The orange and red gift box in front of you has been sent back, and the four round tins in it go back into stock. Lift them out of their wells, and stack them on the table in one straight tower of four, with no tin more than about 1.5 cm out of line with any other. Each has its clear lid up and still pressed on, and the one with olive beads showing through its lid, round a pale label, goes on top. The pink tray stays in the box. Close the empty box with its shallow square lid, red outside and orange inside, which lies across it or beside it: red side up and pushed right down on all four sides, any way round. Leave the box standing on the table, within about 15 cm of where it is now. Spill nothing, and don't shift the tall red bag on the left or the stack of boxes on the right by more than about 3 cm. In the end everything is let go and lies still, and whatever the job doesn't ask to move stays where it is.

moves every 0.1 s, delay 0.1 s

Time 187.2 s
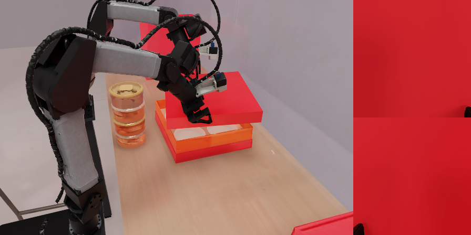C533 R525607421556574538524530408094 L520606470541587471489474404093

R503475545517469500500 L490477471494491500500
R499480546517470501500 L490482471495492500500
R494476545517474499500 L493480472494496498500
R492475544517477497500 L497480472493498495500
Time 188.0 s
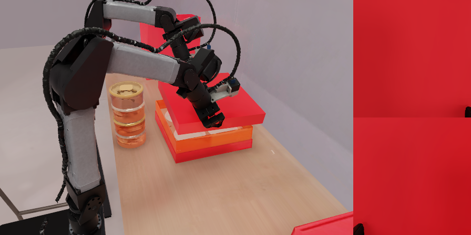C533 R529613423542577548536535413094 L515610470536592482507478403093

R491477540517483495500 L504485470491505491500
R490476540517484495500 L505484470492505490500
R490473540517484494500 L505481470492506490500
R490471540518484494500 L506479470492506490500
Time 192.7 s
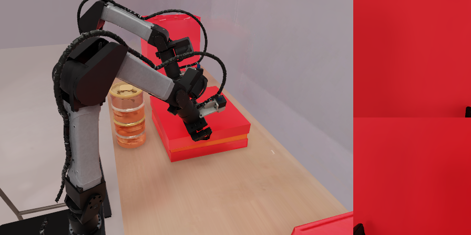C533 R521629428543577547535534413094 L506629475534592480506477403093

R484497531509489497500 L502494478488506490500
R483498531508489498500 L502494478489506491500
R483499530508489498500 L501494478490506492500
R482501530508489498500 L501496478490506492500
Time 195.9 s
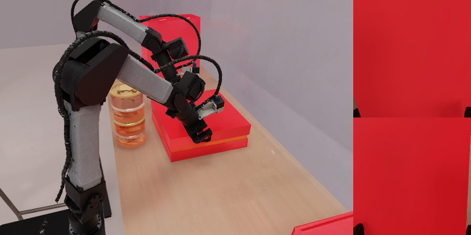C533 R522630427545577545540528413094 L506629476540588476506471404093

R495459493501498498500 L495461511501497498500
R494447489502498498500 L491449513501497497500
R491441478502498498500 L483441521501497497500
R488442467 L475440528
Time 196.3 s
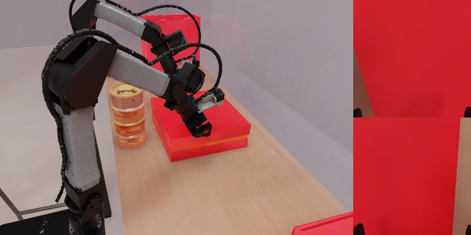C533 R520616422546575547540529413094 L504615479543587477507471404093

R486456463 L472453530
R486470467499497501500 L472467527
R487481475498497502500 L475479520
R488487480498496502500 L478484516
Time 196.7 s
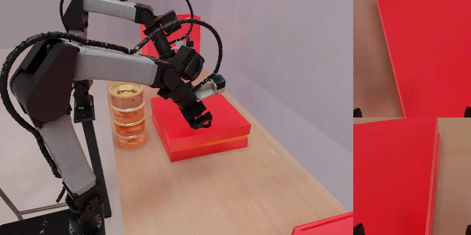C533 R518606413547575546539529413094 L499606486543587478508472404093

R489488484499496501500 L483483513
R492487487500497500500 L486482511
R493487490 L489482510
R493489491 L490483509
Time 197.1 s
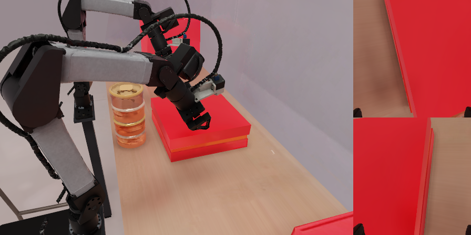C533 R516605409546576546540529413094 L495604489541588477508472404093

R494490491 L491484510
R494489490 L491484510
R494488491 L491483510
R494490493 L492484508500500497500
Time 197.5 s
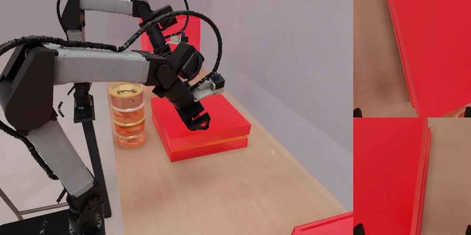C533 R516603406546576546539528413094 L494602491541588477508471404093

R495492496501497500500 L494486506500500497500
R496493497 L495488504500499497500
R497493498 L495489504501499497500
R497493499 L496489504501499497500
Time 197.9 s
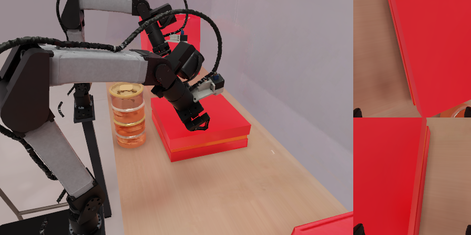C533 R515603406545577545540529413094 L494602491540588476507471405093

R497492499501498499500 L496489504501499497500
R497492499502498498500 L496489504501499497500
R498492499502498498500 L496489504501499497500
R498492500502498498500 L496489504501499497500
R498493500 L497490504501499497500
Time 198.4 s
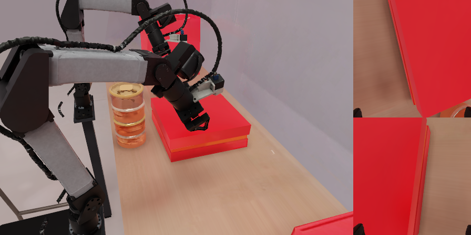C533 R515603405545577546540529413094 L493600492542588477507471404093

R498493500 L498494503
R498493500 L499499502
R498493500 L500501502
R498493500 L500501502
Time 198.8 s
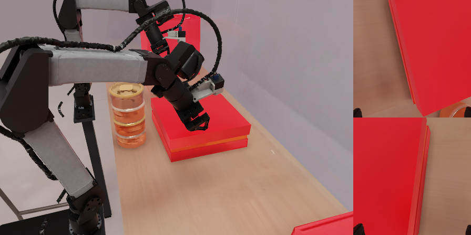C533 R515602406545576546540529413094 L493599492543587477507472404093

R498493500 L500501502
R498494500
R499496499
hold
hold
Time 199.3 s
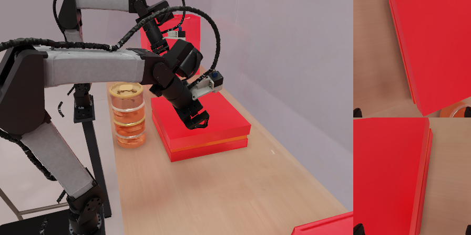C533 R515601405545575548541529414094 L492599492543587477507472404093

hold
hold
hold
hold
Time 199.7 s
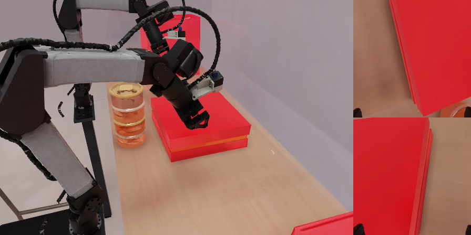C533 R515601405545575548542529414094 L492599492543587477507472404093

hold
hold
hold
hold
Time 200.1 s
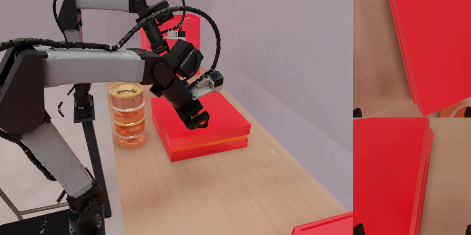C533 R515601405545575548542529414093 L492599492543587477507472404093

hold
hold
hold
hold
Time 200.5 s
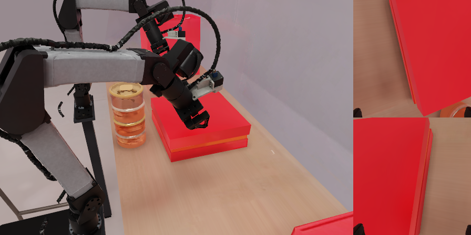C533 R515601405545575548542529414093 L492599492543587477507472404093

done
